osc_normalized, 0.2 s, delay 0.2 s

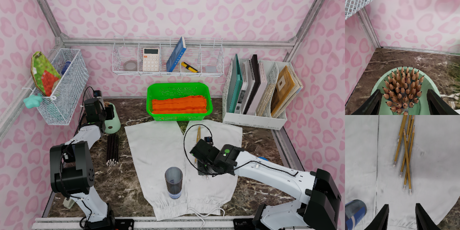R 211 -99 120, 37 6 -93, 5 -100 -5, 39. L 512 396 169, 88 17 -45, 16 -98 -5, 65. Camera -128 40 876, 64 0 -77, 0 -100 -1

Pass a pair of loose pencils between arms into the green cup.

[0.003, -0.002, 0.001, 0.001, -0.002, -0.004, 0.16, -0.065, -0.033, 0.173, -0.054, 0.073, -0.036, -0.42]
